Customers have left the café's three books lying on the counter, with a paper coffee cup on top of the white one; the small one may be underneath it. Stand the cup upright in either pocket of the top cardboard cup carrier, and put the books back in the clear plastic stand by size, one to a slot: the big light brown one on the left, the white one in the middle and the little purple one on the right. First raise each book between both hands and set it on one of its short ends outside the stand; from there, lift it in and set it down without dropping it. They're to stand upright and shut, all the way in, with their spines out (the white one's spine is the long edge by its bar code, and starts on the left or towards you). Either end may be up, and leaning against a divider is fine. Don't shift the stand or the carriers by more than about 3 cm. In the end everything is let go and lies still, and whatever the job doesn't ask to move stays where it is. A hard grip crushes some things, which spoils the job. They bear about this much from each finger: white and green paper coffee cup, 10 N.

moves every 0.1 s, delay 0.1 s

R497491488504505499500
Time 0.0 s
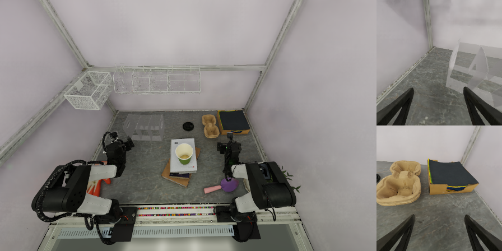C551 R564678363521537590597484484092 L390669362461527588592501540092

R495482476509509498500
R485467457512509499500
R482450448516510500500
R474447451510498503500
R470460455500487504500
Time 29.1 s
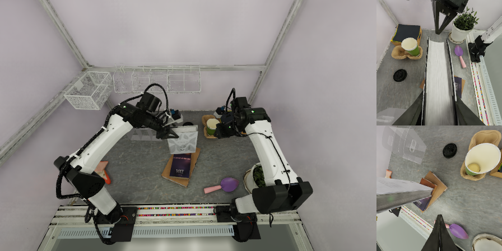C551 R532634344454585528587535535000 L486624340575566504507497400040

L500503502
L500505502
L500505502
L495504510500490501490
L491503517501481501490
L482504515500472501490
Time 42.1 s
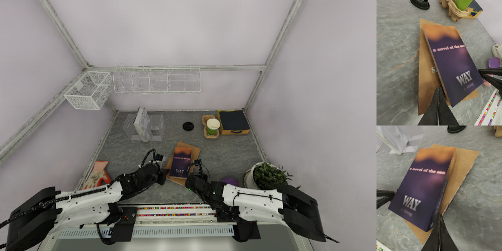C551 R502682311466568565594527521000 L470681316555564555583465457000

R497504503503504501500 L506506496
R497504503502504500500 L507506497
R495502504502504500500 L508503499
R492499505502504502500 L510501500
R490496504503503504500 L511496501502500497500
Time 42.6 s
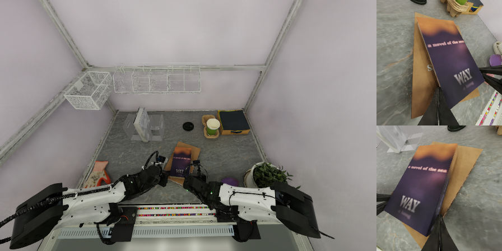C551 R501684311468568566595525520000 L472684314554565553584467456000

R489494503503502506500 L513493501502501496500
R486491503503501508500 L515489501503502494500
R483489503502500510500 L517486500503503492500
R478485503503500513500 L521481499503505489500
R473480503503499516500 L526476499504506487500
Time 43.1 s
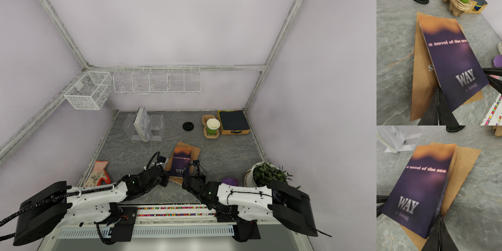C551 R501685311470568567595523519000 L472685315552566555585469458000

R468475503504498519500 L530471498505507485500
R463470503504498522500 L534466497505508483500
R463465503504498522500 L534460498506508482500
R463461504505498523500 L535455499506509481500
R462453505505498524500 L535447500507509480500
R462446506506498525500 L536439500508509479500
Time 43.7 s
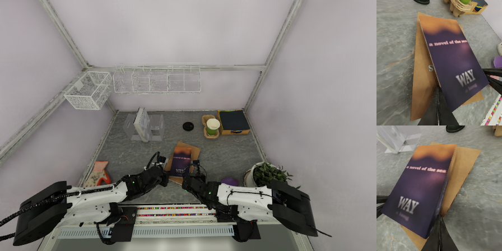C551 R501685312470568567595524518000 L472684315551565555585468458000

R463441506505498524500 L535435501507509479500
R464441506504497524500 L534436500506510480500
R465441506503496523500 L533438498505511482500
R466443505502495522500 L533439496504512483500
R466442504502494521500 L532439494503514484500
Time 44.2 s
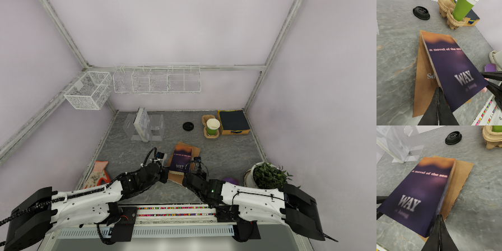C551 R501675314470565570595526516000 L473674318553561560585466460000

R466440503502493520500 L531439493502514485500
R467439504502492519500 L530439493502515486500
R470438506502492517500 L529440493502516488500
R472439510502492516500 L529447496500516490500
R474442513502492514500 L529452498499517491500
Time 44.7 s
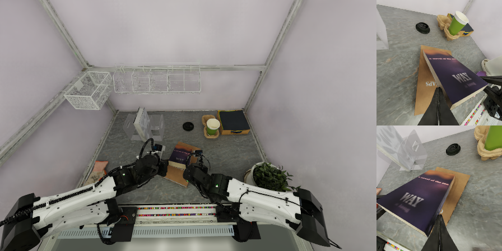C551 R501662317469564570594530515000 L473659322552558562585465461000

R476450519502491512500 L529458503499517492500
R478459523502491509500 L529464508498517494500
R479465530502491507500 L529469514498517495500
R480468534502490507500 L528472519499516495500
R480471538495490508500 L528475523491516495500
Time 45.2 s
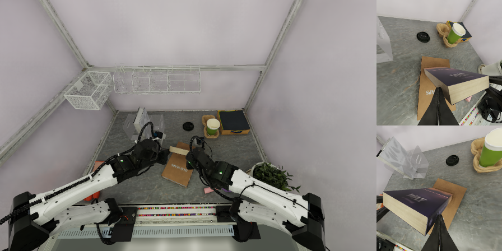C551 R502650327469565570594530514000 L474648332552560561585465462000

R481473539487489509500 L528478525484515495500
R479478537483489510500 L527481524479514495500
R478484531481488511500 L526487518478514495500
R478491522482488511500 L525494508478515495500
R477495518483488511500 L525497504478515494500
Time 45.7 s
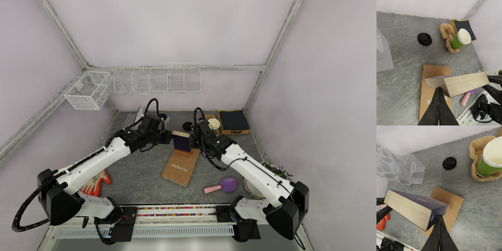C551 R505644345469576557594533506000 L477643350551572548586460469000

R476495512486488511500 L524498498482514494500
R476495509489489511500 L523496494485513493500
R476493504494490511500 L523495488489513492500
R476492502498490510500 L523493487493512491500
R475491501500491510500 L523492486496512490500
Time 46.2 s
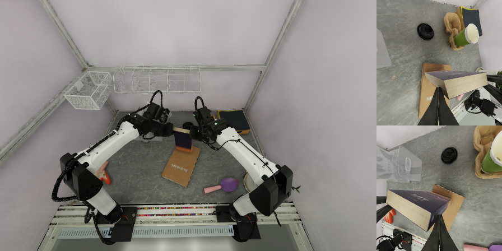C551 R505645350467584542593536502000 L477645356549580533587457475000

R475490502502492510500 L523491487497511490500
R476490504503493510500 L523490488498511490500
R476489504503493510500 L524490489499511490500
R476489504503493510500 L524490489499511490500
R477489505503494510500 L524489489499511490500
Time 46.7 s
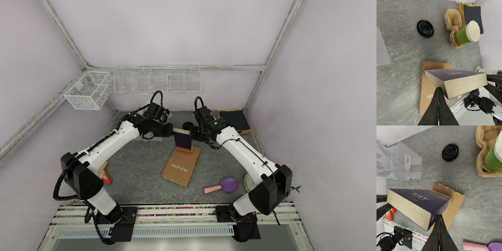C551 R505645350466585540593536503000 L477646355549581531587457476000

R478489505503494510500 L525489490499511489500
R478489505504494510500 L525489490499511489500
R478488505504494510500 L526488490499511489500
R478488505504494510500 L526488490499511489500
R478492502504494509490 L526491486499511489500
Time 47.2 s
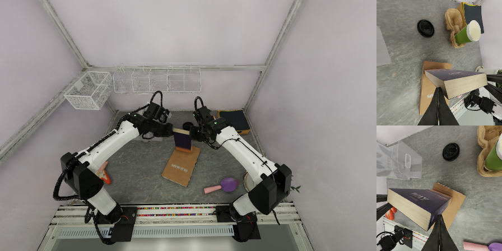C551 R505646350465585539593536503000 L476646355549582531587457476000

R478496498503494508500 L526494483500511490500
R477494496504494509500 L525493480500511489500
R477492493505494509500 L525492478501511489500
R477491492505494509500 L525489476501511490500
R477491493505495509500 L525489476500511490500
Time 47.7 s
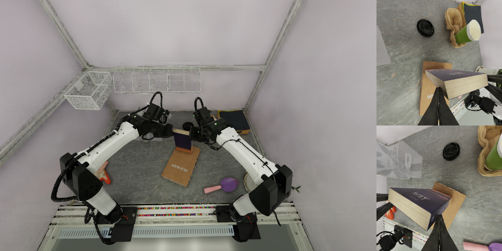C551 R504646348465585539593537504000 L476647355549581532587457475000

R482491497504497507500 L522489480500509492500
R486491499504498506500 L519489483500508493500
R489492500504499505500 L516490484500507494500
R493494499503499503500 L513491485500506495500
R498501500501500502500 L507499487498505497500
R503508500499501500500 L501507489496505499500
R509507499 L494507490496505499500
R515507498 L488507490496505498500
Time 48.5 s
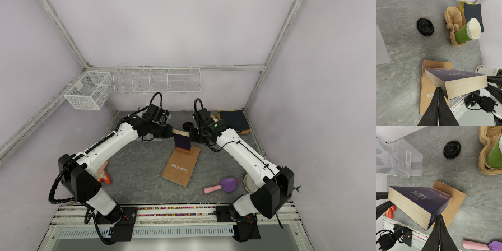C551 R504646347465585539593536505000 L476647354549581531587457475000

R520502497501498501514 L484499489496505498500
R525496496504496501506 L478490491497504499500
R520494496512489504508 L463478493501505501500
R512497495519483506500 L450471493504507502500
R504501496524478508513 L436469493508509503500
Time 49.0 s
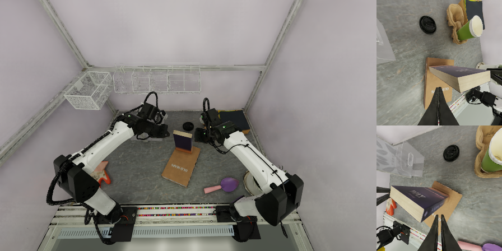C551 R510644346459581542591540512008 L468645354550582529586457473000

R499499501528475509509 L431472491510512504500
R496495505530474510514 L432477489510514505500
R494492505532473511510 L435480488510516505500
R493491504533473511514 L437480488510516505500
R493490502534472512509 L438479487511517505500
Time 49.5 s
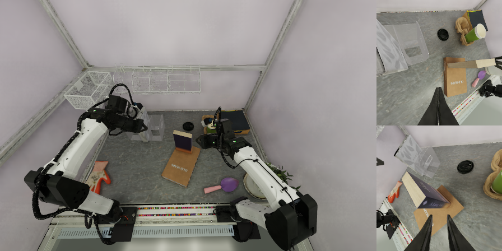C551 R512646345437561548577541549029 L439635356547580538587466463000

R493489500534472512513 L439478487511518505500
R493488499534472512509 L441479487511518504500
R493488496535472512514 L465488488507516502500
R494491495534472512509 L490501488501513499500
R495495494532472511513 L508508489497511497500
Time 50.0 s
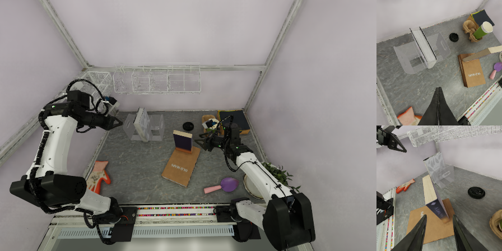C551 R510643346416532543551525582050 L411625356543577547585482451000

R496496493530473511509 L511507491496508496500
R497496492522480508505 L510506493496506496500
R499498491514488505500 L509506494496505495500
R500500491507494502500 L508504496497503496500
R502505493502497501500 L505502497498502497500
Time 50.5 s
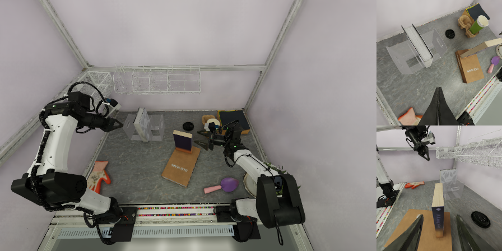C551 R509640346404512526527502596061 L413626354547577542581480445000

R503510495 L503502498
R504511496496500500500 L501502499
R503511498496501500500
R502507499497501500500 L499502500
R501505500 L499502500
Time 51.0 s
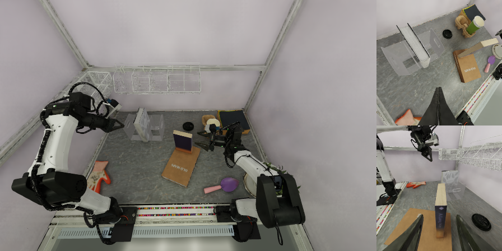C551 R509641345404510524525500597061 L414626354550577541580478444000

R501502501 L499502500
hold
hold
hold
hold
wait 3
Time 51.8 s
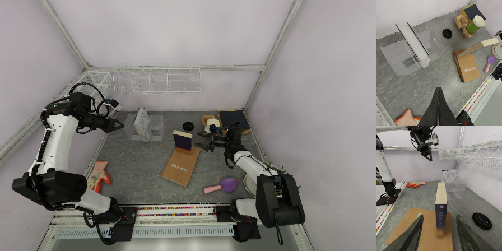C551 R509642344404511525525501597061 L414626354550577540580477444000

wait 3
R495499507501503500500
R489499513502506500500
R477501516501506500500
R468503515501505500500
R462504511501502500494
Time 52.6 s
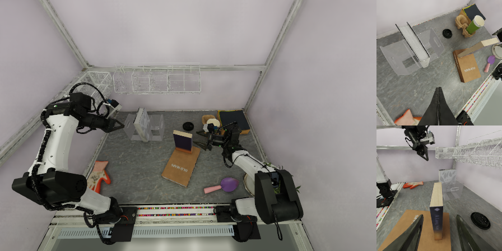C551 R506643347405511528528502596061 L414626354550577540580477444000

R461503510501501500494
R474496509503501500483
R486489509505502501486
R495485508506502501470
R496486506505502501477
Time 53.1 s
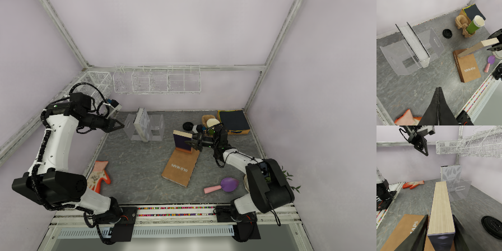C551 R495648348405514526527506596037 L414626354550577540580477444000

R497487506505501501468
R497487504504500501472
R497488503504500501473
R497489502503499501473
R497493500501499501490
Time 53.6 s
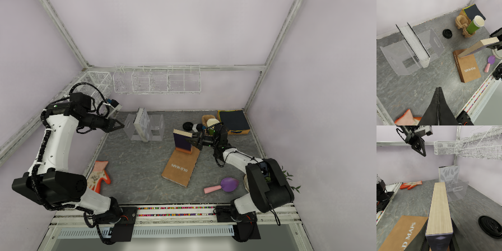C551 R495647350405514529530505595027 L414626354550577540580478444000

R498498498498499500490
R499489497
R499477497
R499460498503499501490
R499447497508499502490
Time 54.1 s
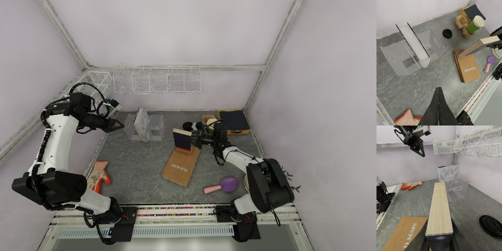C551 R495645351405516528530508595027 L414626354550577540580478444000

R500457496507499502490
R500474495505499501490
R500491494
R500498494
R500496495
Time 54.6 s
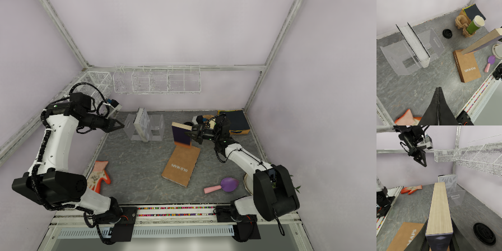C551 R495634352405513529530503595027 L414626354550577540580478444000

R500495495
R500494495
R500495495
R500496496
R500500498
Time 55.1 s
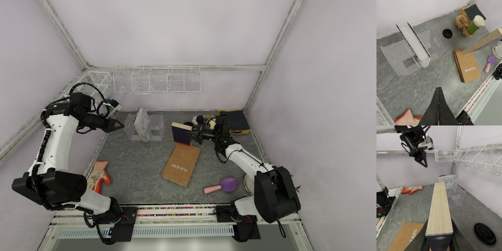C551 R494633351405512529529503596027 L414627354550577540580478444000

R500502499
R500503500
R500503500
R500503500
R500503500
R500502500
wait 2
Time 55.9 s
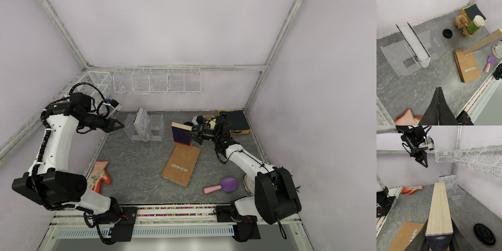C551 R495633350405512529529502596027 L414627354550577540580478444000

hold
R497501507500510500490
R494500514500520500490
R488500512500526500490
R486493510502528501490
R487487509504529503490
R489484511505529504490
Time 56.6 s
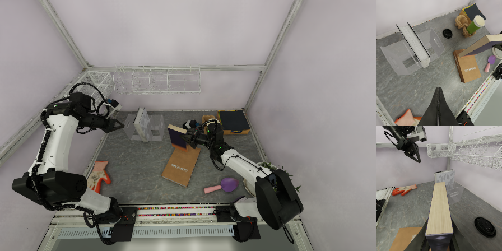C551 R488638349411517543544503590027 L414627354550577540580478444000

R491483512505530504490
R491482512505530504490
R492480512506531505490
R493479512506531506490
R492479513506532506490
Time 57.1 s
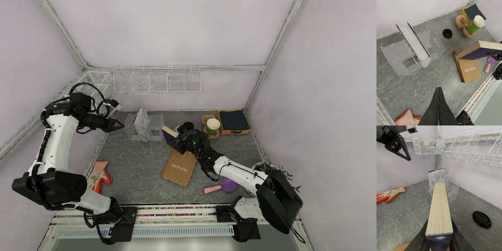C551 R478640346425520562564499577027 L414627354550577540580478444000

R491481514505532507490
R489479514505533507490
R489473514507534508490
R488470513507535509490
R488473511507536510490
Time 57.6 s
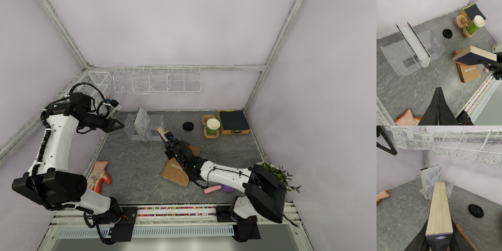C551 R468643344445522580581493558027 L414627354550577540580478444000

R485480510506536509490
R482488509505536507490
R478495509505535506490
R476501508504534505490
R479508508503533503490
